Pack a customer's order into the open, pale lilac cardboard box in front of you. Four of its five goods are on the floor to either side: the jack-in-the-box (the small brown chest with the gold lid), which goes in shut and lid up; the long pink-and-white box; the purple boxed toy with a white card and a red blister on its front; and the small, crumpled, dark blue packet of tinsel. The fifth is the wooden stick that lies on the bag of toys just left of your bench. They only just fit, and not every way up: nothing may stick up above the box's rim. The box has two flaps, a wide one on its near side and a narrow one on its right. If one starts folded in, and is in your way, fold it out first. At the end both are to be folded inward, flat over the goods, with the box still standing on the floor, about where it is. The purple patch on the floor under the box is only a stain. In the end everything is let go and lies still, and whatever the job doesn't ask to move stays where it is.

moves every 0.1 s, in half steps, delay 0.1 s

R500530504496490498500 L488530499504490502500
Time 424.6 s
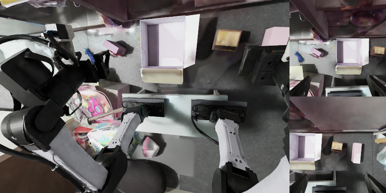C614 R540598249497589546600500506092 L431596244497587550600500505092

R500560508492478496500 L476562499506480502500
R497600514488462493500 L460600494510466505500
R495622516486450491500 L449616487514456507500
R493638516484440491500 L441632480514448507500
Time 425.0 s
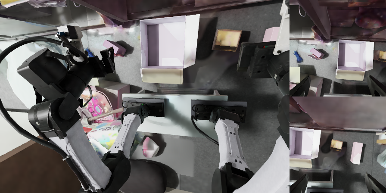C614 R541610251495591541599498515092 L427609245492584553599501514092

R491642516483436491500 L435638480514444505500
R493648518481432491500 L433642482514442505500
R493652516481432491500 L433644480514442505500
R491652516483430491500 L433644478514442505500
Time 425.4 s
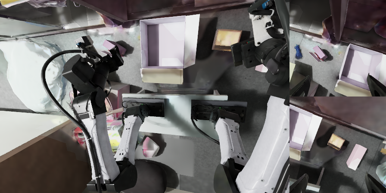C614 R540632254491595531592496539092 L419631245476579556593502536092

R491652514483430491500 L431642478514440507500
R491652514481430491500 L431646478512440505500
R491652512479430491500 L432654472510440503500
R489652513481428489500 L432654470510440503500
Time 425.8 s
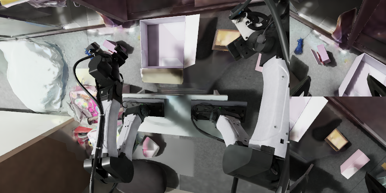C614 R541661258488598515573498568092 L408659245456570556578500563092

R489654511481428489500 L434656466508440502500
R491652510479430489500 L440648464506442502500
R495652510479430489500 L444636465504444502500
R497634520485434489500 L450606471506452504500
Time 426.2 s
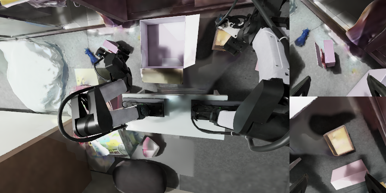C614 R540688259490599498548507588092 L400685243440566546558496581092

R500614536493438490500 L451578487510460507500
R500588536494448492500 L456542499512470507500
R500574532496456494500 L466528500510476507500
R498552526498466496500 L474508502508484506500
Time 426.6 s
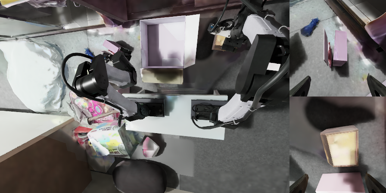C614 R539706260495599488525513596092 L395699239434565536544495589092

R499536524500474496500 L480500505506488506500
R497520522502482498500 L484494505506492504500
R497510522504488498500 L484494507506494504500
R495506520504490500500 L486494507504496504500
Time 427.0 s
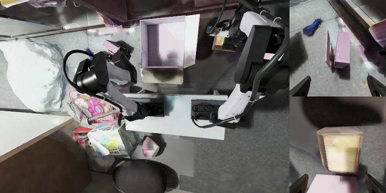C614 R540713261499599485514515598092 L394701239431564534540494592092

R495506520504492500500 L486496507504496504500
R495506520504492500500 L490496503
R495506518504492500500 L494498502
R495506512502494500500
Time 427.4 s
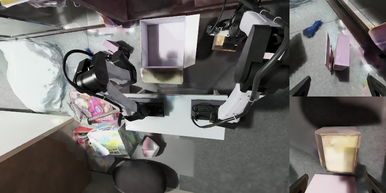C614 R540713263499599486512514598092 L392700240430562534539493592092

R496504506
R498502502
hold
hold
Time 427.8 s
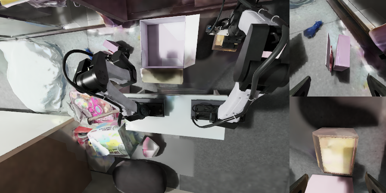C614 R539713264499599487510513599092 L392700240429562534538493592092

hold
R500512500 L487524509
R500524500 L475548517
R500534498 L471562518
R500536496 L475562519
R502534500 L477554521496506498500
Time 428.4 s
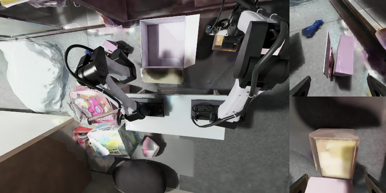C614 R539718264499599487510513599092 L387708242428561532535492593092

R502534502 L477552521496506498500
R502534500 L479550521498508498500
R502534498 L481550521498508498500
R501524486492500502500 L491534514496508498500
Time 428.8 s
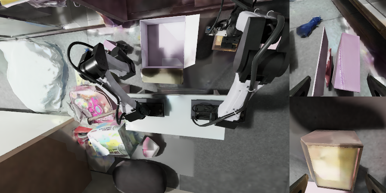C614 R539724264499599487510513599092 L382716245427561532534492594092

R499512476486500501500 L501516510496508498500
R500504470482500501500 L506506506496508498500
R500504466480502501500 L508506504496508498500
R498504464480502503500 L508506504496506498500
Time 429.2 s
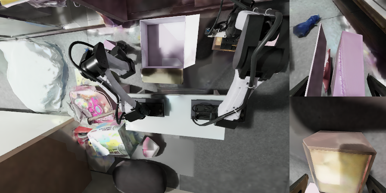C614 R539726262499598481510519598092 L381719246428561532535492593092

R499506456478502503500 L508506502496506498500
R497508446476502503500 L506504502498506498500
R496510440474502502500 L506504502
R496512438472502502500 L504504500
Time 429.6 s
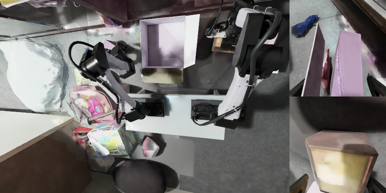C614 R539726259499596474509526596092 L381719246429562533537493593092

R496512438470502504500 L502502498
R497510452478502503500
R496512460482502503500
R496514460484502503500
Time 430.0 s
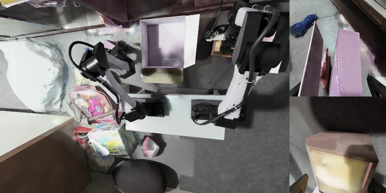C614 R539727254498593464509536593092 L381719246429562534538493592092

R497516456482502503500
R496518458484502503500
R496518460484502503500
R496520460486502503500
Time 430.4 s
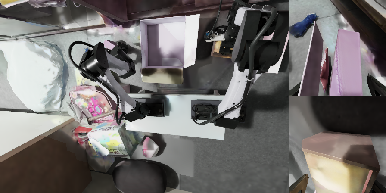C614 R539729253498592462509538592092 L381719246429562534538493592092

R496516464486502503500
R496514464488502503500
R496514464488502501500
R496512464488502501500
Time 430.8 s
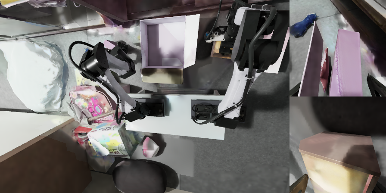C614 R539730253498592460509540591093 L381719246429562534538493592092

R496512464488502501500
R496512464490502501500
R496512464490502501500
R496512464490502501500
R496512464490502501500
R496512464490502501500
R496512464490502501500
R496512464490502501500
R496512464490502501500
R496512464490502501500
R496512464490502501460 L500500500500500500460
R496512464490502501460 L500500500500500500460
R496512464490502501460 L500500500500500500460
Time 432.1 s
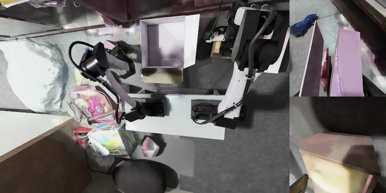C614 R539730253498592460509540591092 L381719246429562534538493592067

R496512464490502501490 L500500500500500500460
R496512464490502501490 L500500500500500500460
R496512464490502501490 L500500500500500500460
R496502464492502502490 L500482500
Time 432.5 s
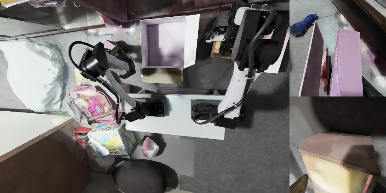C614 R539730253498592460509540591092 L381719246429562534538493592062

R496492466494502502490 L500464500
R496482466498500500490 L498450500494498494490
R498472470500500500490 L496438502491498487490
R498442474 L492434508489498479490
R498410496 L488434507490498473490
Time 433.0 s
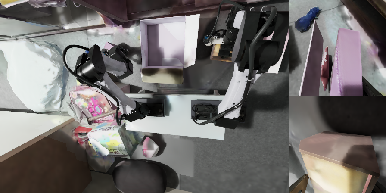C614 R538730247498591458509542590092 L384717242436572526538500593062

R499364518506500500490 L485436515492498471490
R502332536514500499490 L482436525494498472490
R502316540516500499490 L478440537494498474490
R500316532516500499490 L476440541496498474490
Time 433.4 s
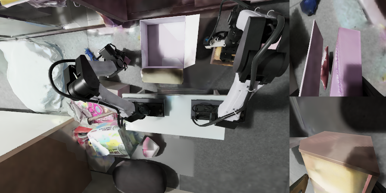C614 R538712245497589454508546589092 L387714235455589508537510592062

R495336522512500499490 L474446541496498474490
R491352516512500499490 L471446542495498476490
R471380510512502499490 L470452540495500476490
R455400513516502499490 L472460540493502476490
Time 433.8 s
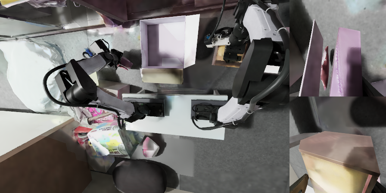C614 R538691245498589454508546588092 L388712232475597494536516592062

R420426503516504499490 L474474533492502471490
R393446486512506501490 L481490525488502469490
R364460470508508502490 L491506512484502465490
R350468463506510502490 L496510508482502465490
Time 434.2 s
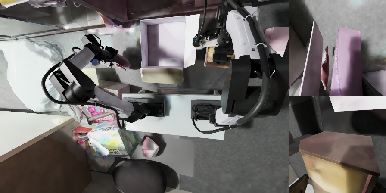C614 R524681243502590457503543590092 L386708233496598481538519590062

R341470481508512504490 L493514510482502465490
R336470498508512504490 L491516512482502465490
R334470528508512506490 L491522510482502465490
R331474546504510506490 L494526506482502463490
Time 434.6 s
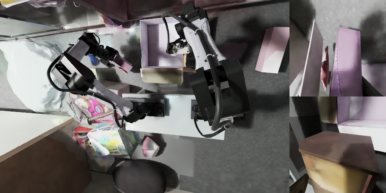C614 R499680239504590457499543590092 L387712231519591464543525587062

R349480545502508506490 L496526504484502467490
R363482544502506506490 L496526504488502469490
R391490540502506506490 L496516508491500475490
R410500535502508506490 L498506508495500480490
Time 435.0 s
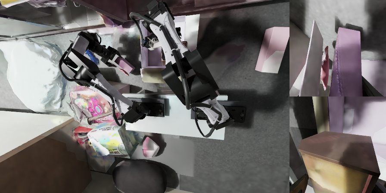C614 R476681246506590457497543590092 L387718229536580452548528583062

R443518521502508506490 L497496510499500488490
R463530514502508506490 L497492512502500494490
R475526511502508506490 L497490514
R479518511504508506490 L499490510
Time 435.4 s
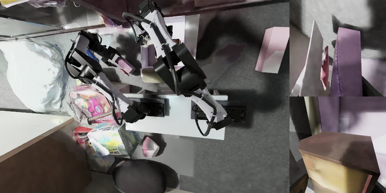C614 R469689248506589456497545589092 L387719228540577450549528583062

R479496511506506508490 L499490510
R479482511506506508490 L500490508
R484474507502506508490 L500492508
R484474505502506506490 L502496504
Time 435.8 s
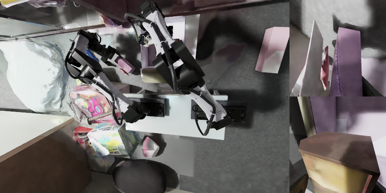C614 R468693249506590456498544590092 L387719229541577451549527583062

R484474505502506506490
R484474507504506506490
R484476507504504506490
R486476507504504506490
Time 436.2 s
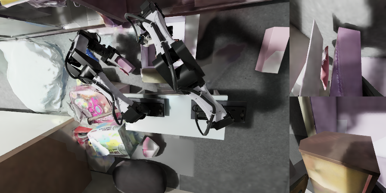C614 R468693248505590456498544590092 L387718230542577451549526583062

R487478509504502506490
R489478509504500504490
R493480510504500504490
R496484506
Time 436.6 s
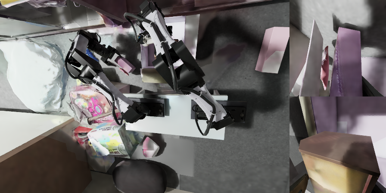C614 R467692249503589455499545589092 L387718230542577451549526583062

R498490504
hold
hold
R502504498
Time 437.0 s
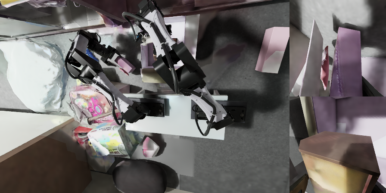C614 R466690250501590457499543590092 L387718230542577451549526583062

R502504498
R502504498
hold
R502504498
R502502498
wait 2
R500520496 L500508500
R500538492500498500490 L498518500
R500560492 L500528500
R509576484496498496490 L500536500
R513590479492498494490 L504536496
R520604473488498491490 L504534496
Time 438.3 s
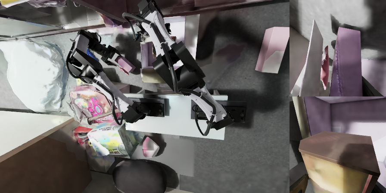C614 R464694252498592462497538592092 L387721230541577451549526583062

R520606471489498489490 L502528498
R520602473490498491490 L498528502
R522600471492498494490 L498524502
R528598468492498494490 L500520500
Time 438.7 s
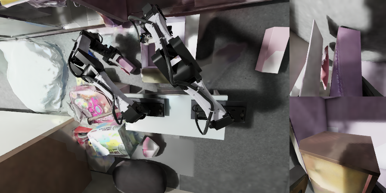C614 R464707251499592461497539592092 L387723230542576451550526583062

R530576464490498491490 L502516500
R537572458488498491490 L500514500
R536570462490498491490 L500514500
R536570462492498494490 L500514500
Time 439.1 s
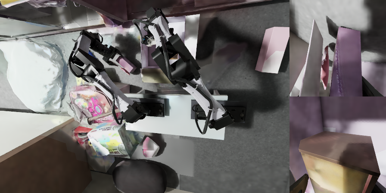C614 R465714250499592460497540592092 L387723230542576451550526583062

R538566460490498491490 L500512500
R536562464490498491490 L500508498
R532556470490498491490 L500506500
R532554472492498494490 L502506500
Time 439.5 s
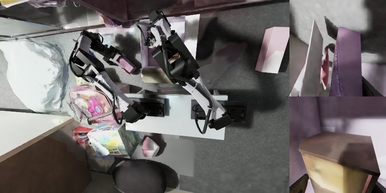C614 R467720248499592460497540592092 L387725230542577451549526583062

R530552474492498494490 L502506500
R530550474492498494490 L500504498
R532552472492498494490 L500504498
R529548476492498494490 L502504498
